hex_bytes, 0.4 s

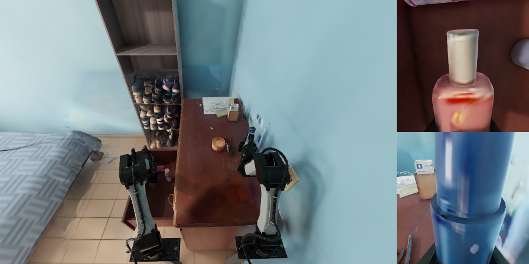R 317 729 637, 33 7 94, 94 -1 -33, 46. L -312 976 481, -2 99 13, 100 2 0, 39. Camera 839, 0 72 70, 100 0 0

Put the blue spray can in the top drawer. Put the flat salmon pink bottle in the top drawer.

8078007FF800800800A0276481D9117FE7857E3B3F
